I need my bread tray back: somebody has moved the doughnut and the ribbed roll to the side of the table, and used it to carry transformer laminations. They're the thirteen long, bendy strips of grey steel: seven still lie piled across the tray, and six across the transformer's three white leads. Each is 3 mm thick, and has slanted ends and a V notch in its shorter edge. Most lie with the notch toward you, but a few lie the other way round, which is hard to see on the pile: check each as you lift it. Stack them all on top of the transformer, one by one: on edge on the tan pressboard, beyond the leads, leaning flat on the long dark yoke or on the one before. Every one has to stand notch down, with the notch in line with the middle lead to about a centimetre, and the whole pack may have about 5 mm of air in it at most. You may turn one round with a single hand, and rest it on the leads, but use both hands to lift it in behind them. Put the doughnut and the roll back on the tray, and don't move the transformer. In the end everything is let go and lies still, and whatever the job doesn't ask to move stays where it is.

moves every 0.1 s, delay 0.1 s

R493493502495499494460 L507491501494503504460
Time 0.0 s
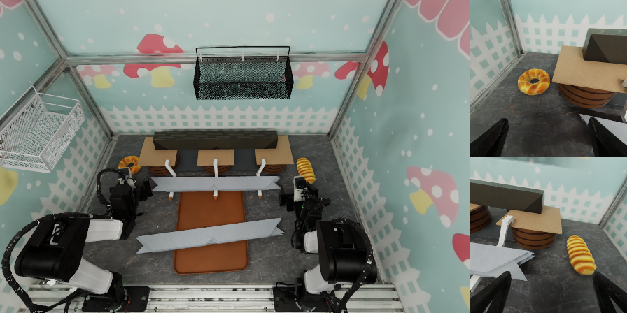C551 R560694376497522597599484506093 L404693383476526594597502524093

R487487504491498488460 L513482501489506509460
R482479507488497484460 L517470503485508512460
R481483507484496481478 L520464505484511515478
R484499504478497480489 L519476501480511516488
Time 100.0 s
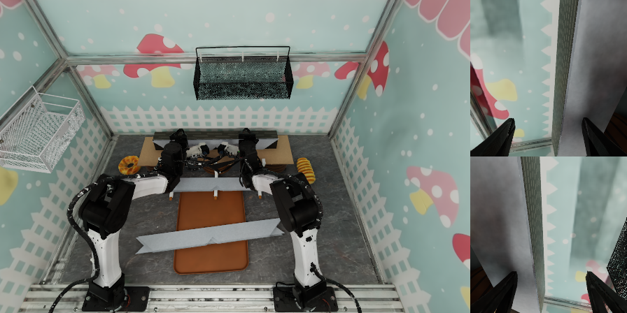C551 R518680427503513599498401513077 L453678424504516599502599484077

R499507500 L499504501
R499508500 L499504501
R499507500 L499502501
R499506500
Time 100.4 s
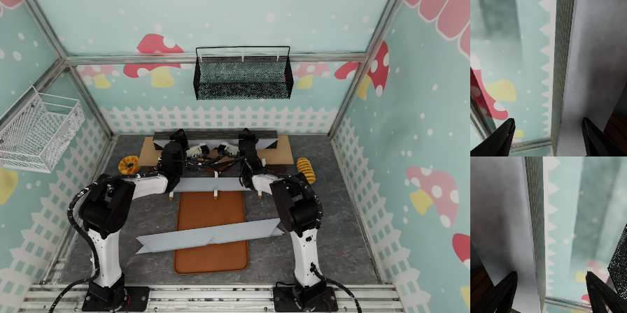C551 R518681427503514599497401515077 L453679424504517598501599483077

R499503500
hold
hold
hold
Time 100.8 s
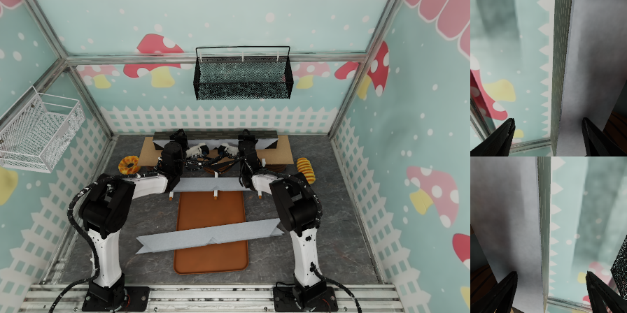C551 R518682427503516599496401516077 L453679424504517598501598483077

hold
hold
R500499500501500500509 L500500500500500500509
R500499500501500500509 L500500500500499500509
R500499500501500500505 L500500500500500500505
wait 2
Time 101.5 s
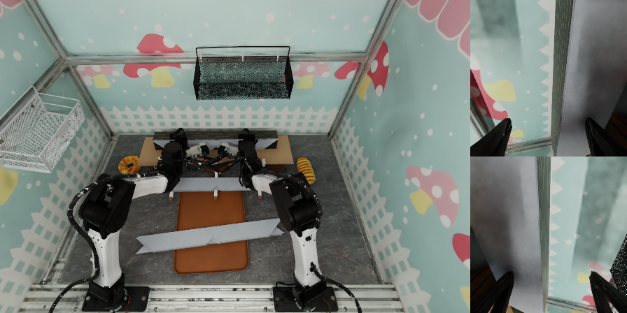C551 R518682427503515599496401516086 L453679424504517598501598483086

hold
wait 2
R500500495 L500501495
R500501490 L500501490
R501501481498500500500 L500500481498499500500
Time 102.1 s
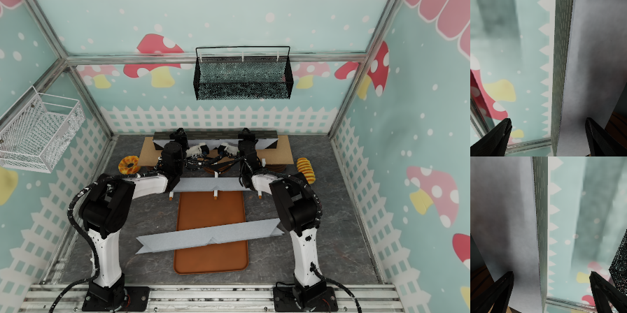C551 R518682427503514599496401514086 L453679424504517598501598483086

R502499473497500500500 L500498472
R501486463491500501500 L500485462492499499500
R501470457487500502500 L501469456488499498500
R502469465488501502500 L501466464490499497500
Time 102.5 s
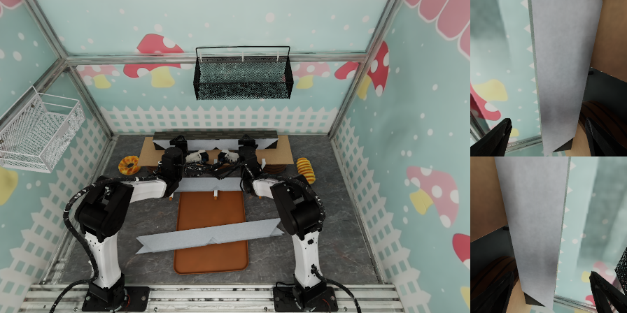C551 R518684420502521598494402521086 L453683418504526597498597474086

R505483465483502501500 L498478465486498497500
R507506465476503499500 L497499465479498498500
R506520464470503498500 L499512465473498499500
R506516464471502499500 L501509465474499499500
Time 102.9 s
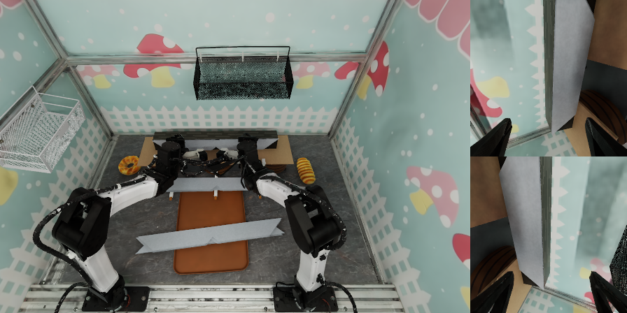C551 R518677411501534594496406534086 L453676409504539592500592461086

R506516465471502499500 L503510467474499498500
R506520465471502499500 L503516466473499498500
R505525465470502499500 L504521467473499498500
R504528465470501499500 L505525468472500498500
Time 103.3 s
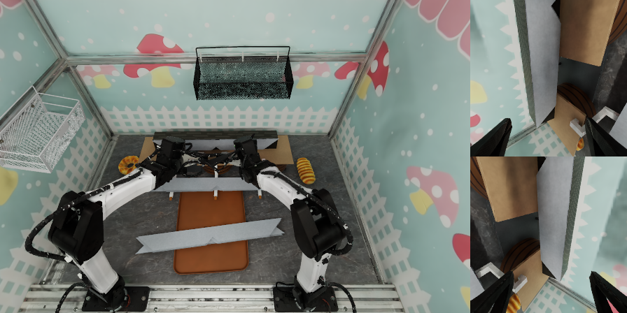C551 R518680404503555583496417555086 L454678402503559581501581441086

R504529467469501499500 L504528470471500499500
R505533468467501498500 L503532471470500500500
R506533468466501498500 L501531470469500500500
R507530466466501497500 L498527469469499500500
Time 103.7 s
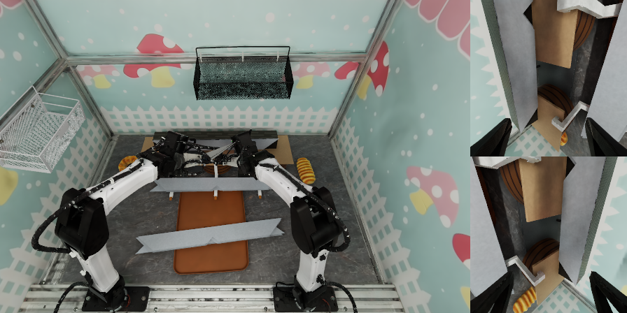C551 R517684398501573569496431573086 L456682397505576565502565424086

R510525466466502497500 L498521470469499500500
R512522467468502497500 L495518471471499501500
R512520468472502497500 L493517473475499501500
R512519466472502497500 L493518471475499502500
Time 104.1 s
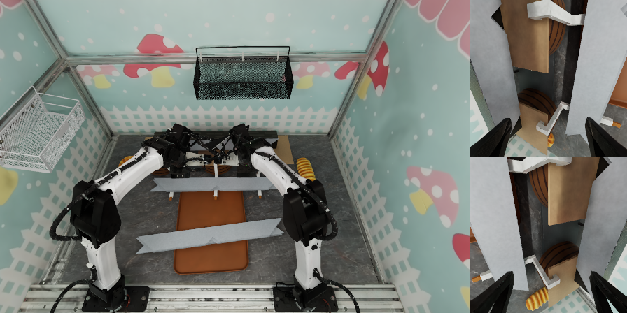C551 R516688395502586550496450586086 L458685394506589546502546411086

R511518466471501497500 L494516472474499502500
R510514470474501497500 L495513476477499501500
R511513468472502497500 L494512474475499501500
R512513466469501496500 L492512471472499501500
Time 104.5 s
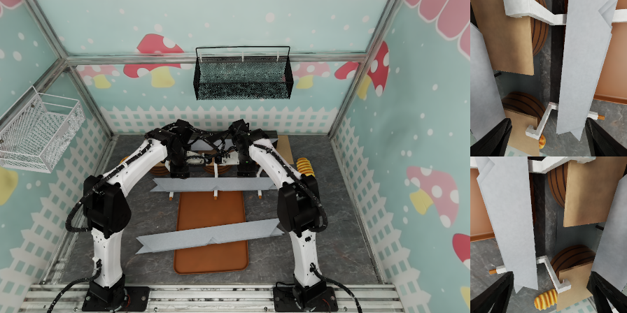C551 R516690392502594533496467594086 L458688392506596528502527404086

R511511468474501496500 L494510474477499502500
R513511467478501496500 L493510473481500502500
R514509466482501496500 L493508472485500503500
R511505472486501497500 L495504478490500502500
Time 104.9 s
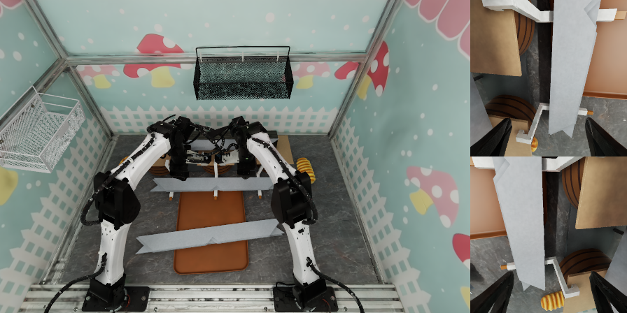C551 R516691390502598521496479598086 L457689390506599516503515401086

R510504477489501497500 L495504483492500501500
R509505479490501497500 L496505484493500501500
R509504482491501497500 L496504486494500501500
R507504485492501497500 L496504490495500501500
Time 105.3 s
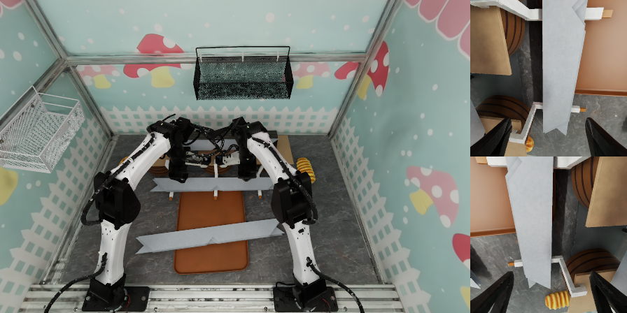C551 R517691388503599517496484599086 L457690388506599511503511401086

R505503488494501498500 L497502493497500501500
R503502493497500499500 L498501497
R501500497
hold
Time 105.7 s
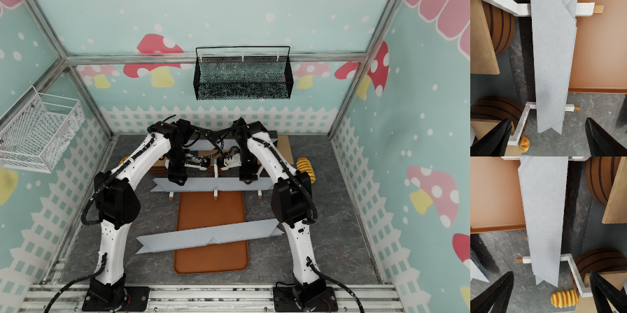C551 R519692385504599511496489599086 L456691385505600507503507400086

hold
hold
hold
hold
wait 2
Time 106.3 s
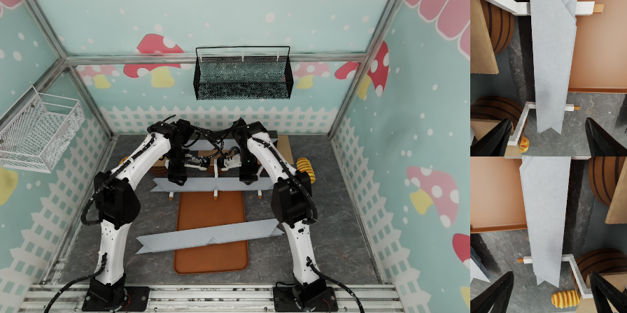C551 R519692384505599510496490599086 L456691385505600507503507400086

R500498501
R500498501
R500497501
R500497501
R499496501
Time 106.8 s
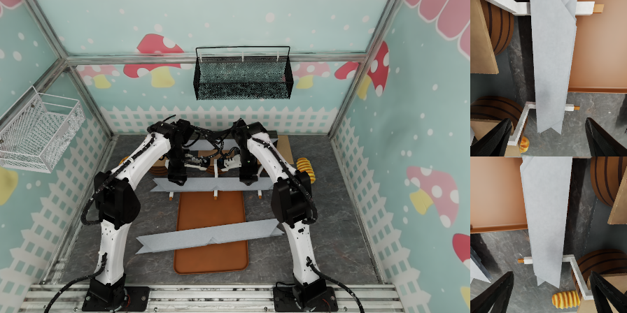C551 R519693384505599510496490599086 L456691385505600507503507400086

R500496500
R500496500
R500496500
R500497500
hold
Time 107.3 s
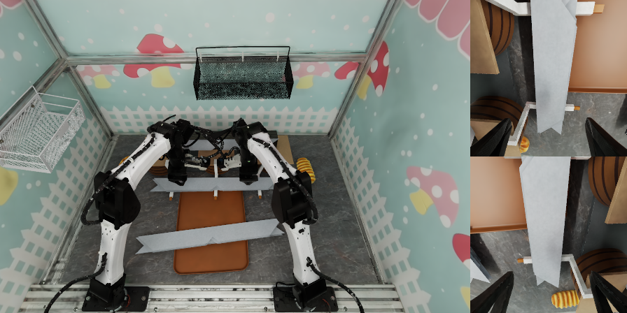C551 R519692384505599511496489599086 L456691385505600507503507400086

hold
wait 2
R501515500497500499492 L499513500497500500492
R501526501494500499492 L498524500495500500492
R501528501494500500495 L498527500494500500495
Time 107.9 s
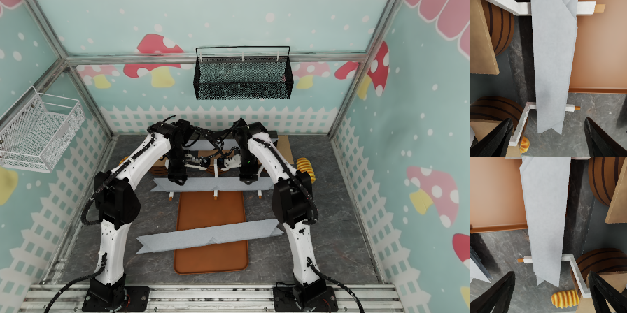C551 R519692384505599510496490599081 L456691385505600507503507400081

R501532502493500500500 L499531501494500500500
R501537502492500499500 L501532501493500499500
R500538502492499499500 L502533500493501499500
R499536500492499499500 L502530500493501499500
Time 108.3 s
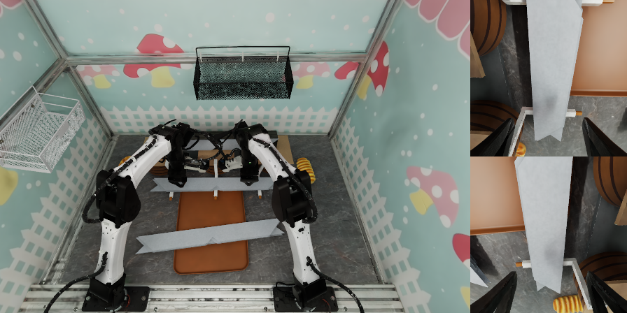C551 R520697385504600508497493600078 L455697386504600504504503400078

R499531499493499499500 L502526499494501500500
R499526500494499499500 L502522499495501500500
R500525499495499499500 L502521498495501500500
R500526499495499499500 L502521497496501500500
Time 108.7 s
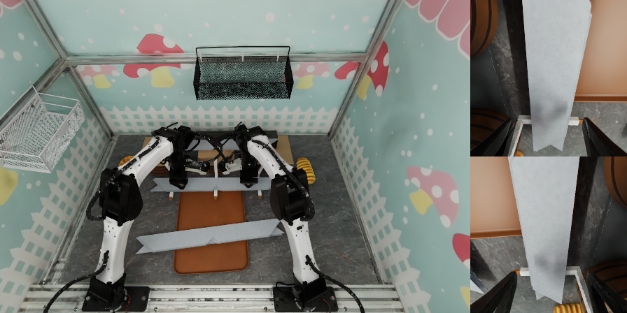C551 R520701385504600505497495600078 L455701386504600501504501400078

R500527499496499499500 L501522497496501500500
R500527499496499499500 L501523497496501500500
R500524499496499499500 L502518499497501499500
R499519500496499499500 L502514499497501499500
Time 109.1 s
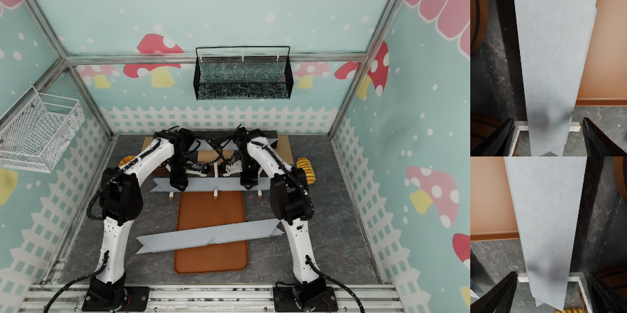C551 R520705385504600504497496600078 L455705386504600500504500400078

R499517500497500499500 L502512499497501499500
R500517499496500499500 L501512498496501500500
R500517499496500499500 L501512497496501500500
R500517498496500499500 L501511497496501500500
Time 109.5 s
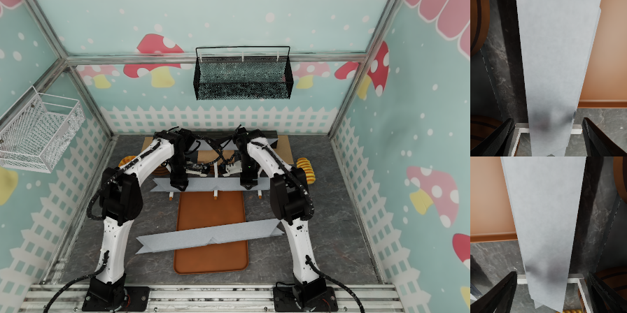C551 R520705385504600504497496600078 L455705386505600501504500400078

R500515498496500499500 L501510498497500500500
R500509499 L501506498
R500503499
hold
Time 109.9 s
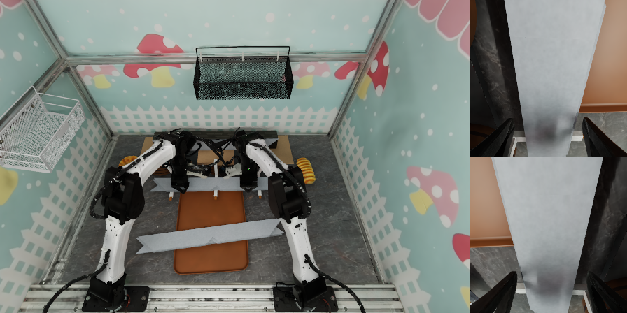C551 R520709384505600500497500600078 L455708386505600498504498400078

R500498500
R500498500
R500498500
R500498500
R500498500
R500498500
R500498500
R500498500
R500498500
R500498501
R500498501
R500498501
hold
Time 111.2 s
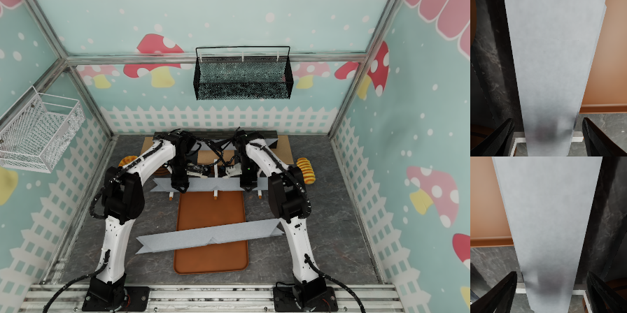C551 R520709385505600500497500600078 L455708386505600498504498400078

hold
R500500500500499500476 L500499500500500500476
R500500500500499500476 L500499500500500500476
R500500500500500500488 L500499501500500500487
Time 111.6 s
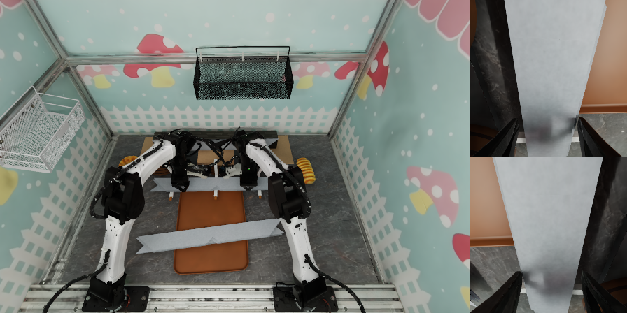C551 R520709384505600500497500600063 L455708386505600498504498400063

R500500500501500500495 L500499501500500500495
R500500500501500500495 L500499500500500500495
R500500500501500500495 L500499501500500500495
R500500500501500500505 L500499501500500500505
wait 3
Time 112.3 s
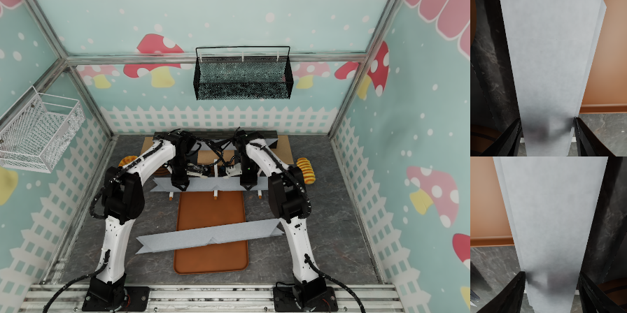C551 R520709384505600500497500600059 L455708386505600498503498400059

hold
hold
hold
hold
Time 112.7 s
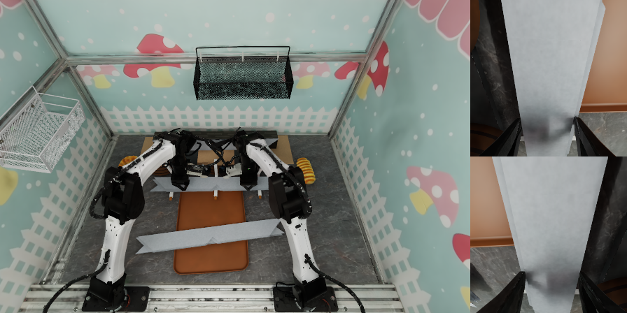C551 R520709384504600501497499600059 L455708386505600498503498400059

hold
R500493500 L500494499
R500486501502499499500 L500487499501500500500
R501473501509499500500 L499475500509500500500
R502459502517500500500 L498466500517500500500
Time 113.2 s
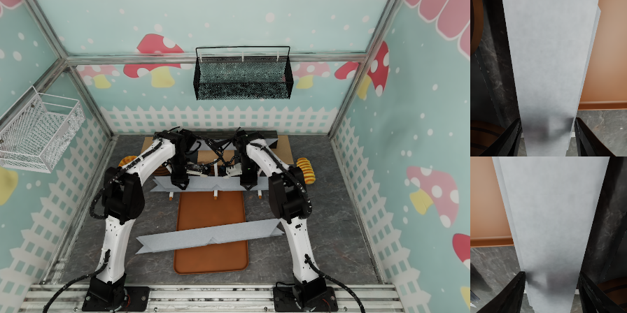C551 R520709384504600501497499600059 L455706386505600499503498400059

R502450504524500500500 L497456502524500500500
R500446510530500500500 L495447507530499501500
R498453516532500499500 L494449512532499501500
R498462517531500498500 L494457513531498502500
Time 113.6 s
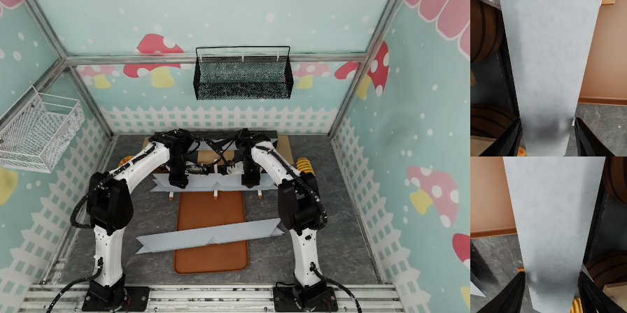C551 R521698381502598518498482598059 L456697384506599515502515401059

R498466519531500498500 L494464513531498502500
R498465520532500498500 L494464514532498502500
R498462521533500498500 L494462515533498502500
R498459523534500498500 L494457518534499502500
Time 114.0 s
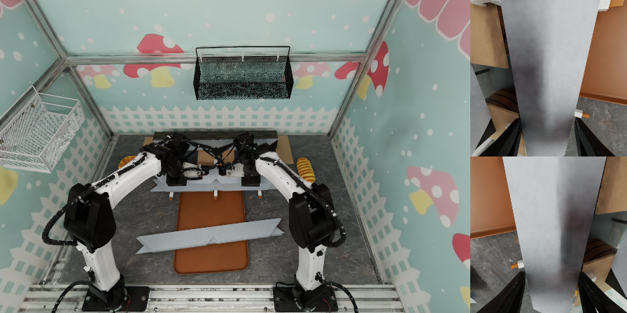C551 R520692382502591540498460591059 L455690383506592538502538407059

R498458524535501498500 L494457519535499502500
R498458524535501498500 L494456519535499501500
R498458525536501498500 L495457519536498501500
R498457526536501498500 L495455519536499501500
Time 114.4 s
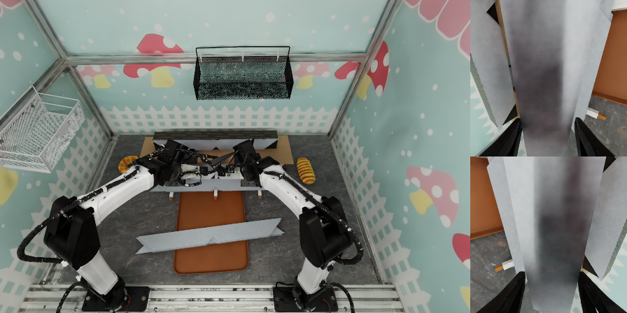C551 R520687384501578562498438578059 L455685385505580560502560420059

R498457527537501498500 L496456520537498501500
R498457527537501498500 L495456520537498501500
R498458527537502498500 L495457520538498501500
R498459527538502498500 L495457521538499501500
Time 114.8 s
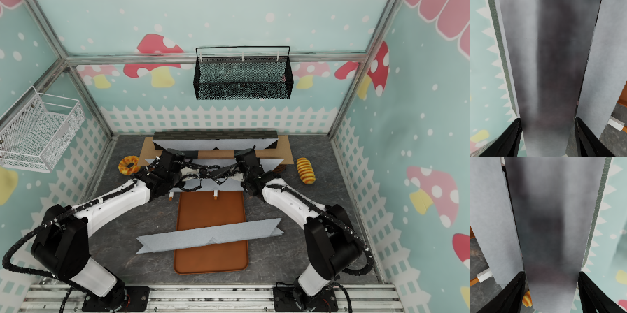C551 R519684388501560580498420560059 L455682388505563578502578437059

R499458530538502499500 L496456524539499502500
R499458533539502499500 L496454526539499502500
R498463543533503499500 L496460535534498502500
R497474550527502499500 L496471543527498502500
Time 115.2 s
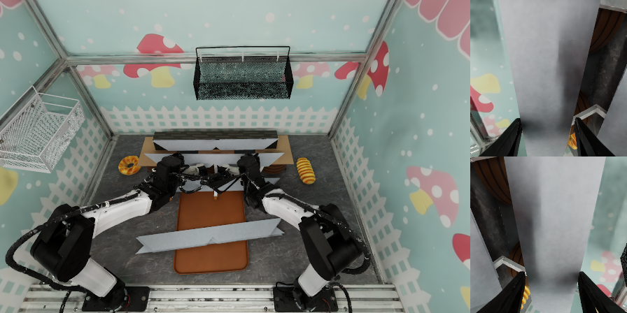C551 R519680394501536593498407536059 L454678394505539592502592461059

R496479549521501499500 L497477542522499501500
R497481550518500499500 L498478542518500501500
R496482550516500499500 L498479543517500501500
R496488549514500500500 L498483542515500501500
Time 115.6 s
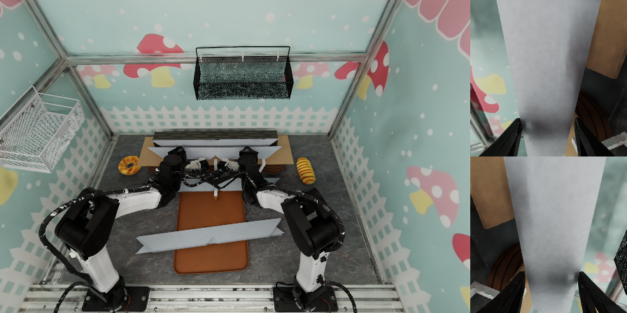C551 R519684407502526597497403526059 L454682407504529596502596471059

R496487536512500500500 L498483529513500501500
R496492527510499500500 L498487520511501502500
R497493523510499500500 L498487515511501502500
R497495523510500500500 L498490516511500502500
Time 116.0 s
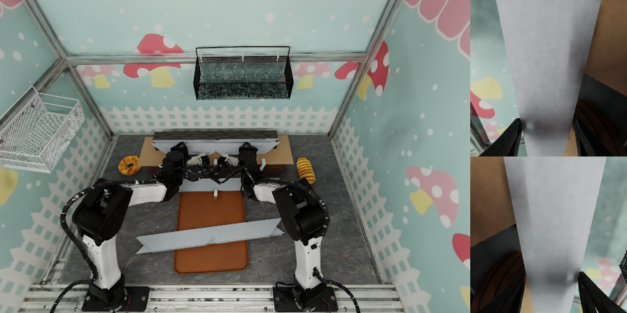C551 R518688416502523597497403523059 L454687415504527596503596473059

R497497522509500500500 L498492515510500502500
R497494520509500500500 L498488513510500502500
R497491518509500500500 L498485511510500502500
R497492516508499500500 L498487509509500501500
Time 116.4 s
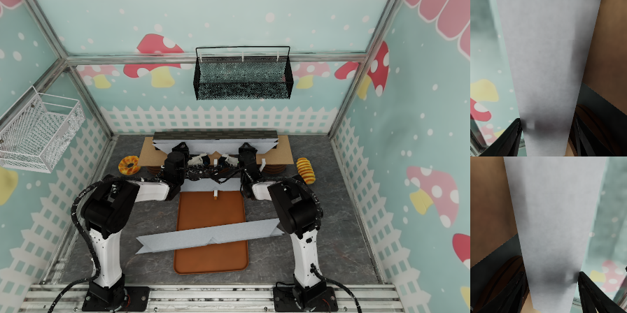C551 R518692419503522598497402522059 L454691419504525597502597475059

R498492514507499500500 L498488507508500501500
R498494514506499500500 L498490507507500501500
R498496514506500499500 L497493507507500501500
R497499515505500499500 L498496507506500501500
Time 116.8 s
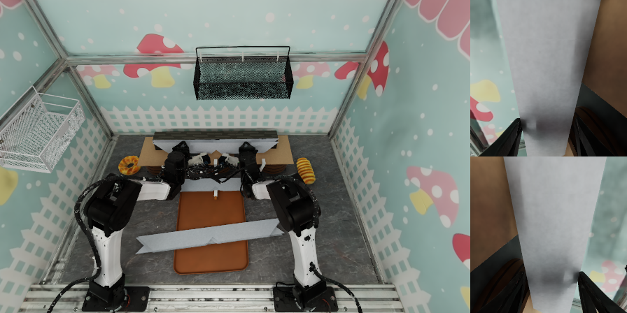C551 R518693421502519598498402519059 L454691420504523597502597477059

R497499513505500499500 L498497506506500501500
R497499511504499499500 L498496504505500501500
R497499509503499499500 L498496503504500501500
R498499508 L498496502504500501500
